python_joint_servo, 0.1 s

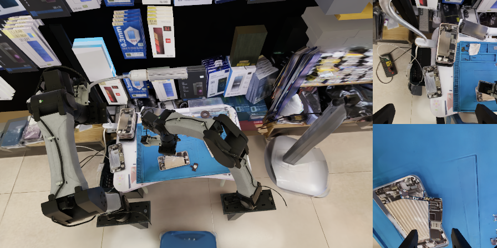R joints 51 116 88 -60 0 -27, 240 53 50, 0 2 -100, 98 -21 0, 40. L joints 13 78 98 -84 7 10, 277 296 302, 44 -1 -90, 2 -100 3, 92. Camera -151 -7 920, 51 -3 -86, -9 -100 -2
right.servo_j([0.895, 2.030, 1.532, -1.043, 0.007, -0.468])
right.gripper.move(0.040)
left.servo_j([0.225, 1.354, 1.705, -1.470, 0.126, 0.171])
left.gripper.move(0.092)

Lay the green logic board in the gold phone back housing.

right.servo_j([0.892, 2.060, 1.540, -1.045, 0.019, -0.464])
